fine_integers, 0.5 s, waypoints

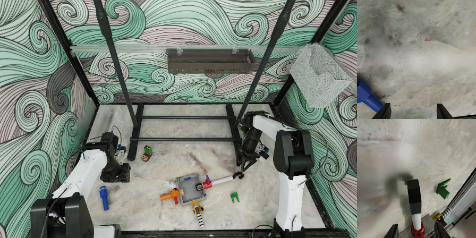R 293 -229 66, -56 25 -79, -83 -19 53, 36. L 223 305 95, -2 -10 -99, -2 -100 10, 48. Camera -52 74 844, 63 -1 -78, -1 -100 1
29269,-22921,6649,20898,-18596,-9194,3560,22321,30454,9510,30437,-339,-347,4832

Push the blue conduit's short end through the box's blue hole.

29212,-23027,6382,20828,-18531,-9230,3578,20793,40682,6435,30434,5771,-2476,4882
